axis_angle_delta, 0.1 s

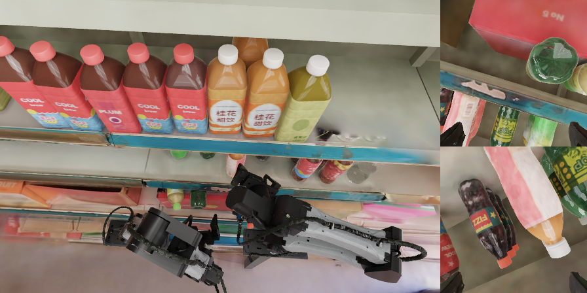R 171 -134 518, 88 8 -48, 15 89 43, 91. L 74 19 312, 90 -12 -43, -2 95 -30, 91. Camera -146 -45 1236, 49 2 -87, 6 -100 1

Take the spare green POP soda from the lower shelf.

right position: -0.5 0.0 0.0; rotation: 0.14 -0.13 0.98 4.6; gripper: 9.1
left position: 2.2 0.2 -2.3; rotation: 0.82 0.56 -0.07 15.8; gripper: 9.1
